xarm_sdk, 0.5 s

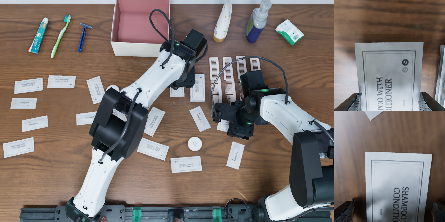R 280 -186 14, 2 17 -99, 98 -19 -2, 63. L 423 -7 42, 18 0 -98, 2 -100 0, 46. Camera 30 35 891, 32 -1 -95, 0 -100 1
right.set_servo_cartesian([280.4, -186.3, 13.9, -179.0, -9.8, 78.6])
right.set_gripper_position(572)
left.set_servo_cartesian([422.7, -6.5, 41.8, 179.8, -10.2, 1.4])
left.set_gripper_position(423)

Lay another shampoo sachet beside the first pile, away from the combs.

right.set_gripper_position(581)
left.set_servo_cartesian([418.0, -1.9, 17.9, 180.7, -9.4, 1.2])
left.set_gripper_position(373)
